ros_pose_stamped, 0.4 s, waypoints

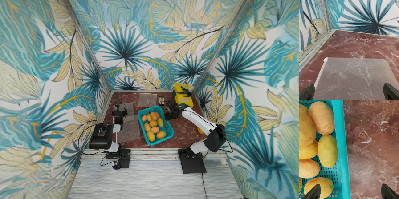R 271 -142 159, 22 9 -97, 28 -96 -2, 81. L 385 347 119, 92 25 -30, 26 -96 -1, 93. Camera -107 58 905, 62 -2 -78, -1 -100 2
right_pose: {position: {x: 0.2709, y: -0.1424, z: 0.1594}, orientation: {x: -0.983, y: -0.140, z: -0.116, w: 0.029}}
right_gripper: {position: 0.0808}
left_pose: {position: {x: 0.3851, y: 0.3473, z: 0.1188}, orientation: {x: -0.801, y: -0.105, z: -0.584, w: 0.081}}
left_gripper: {position: 0.0932}

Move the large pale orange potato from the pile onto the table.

right_pose: {position: {x: 0.3176, y: -0.0066, z: 0.1636}, orientation: {x: -0.980, y: -0.170, z: -0.104, w: 0.020}}
right_gripper: {position: 0.0814}
left_pose: {position: {x: 0.3851, y: 0.3474, z: 0.1188}, orientation: {x: -0.801, y: -0.105, z: -0.584, w: 0.081}}
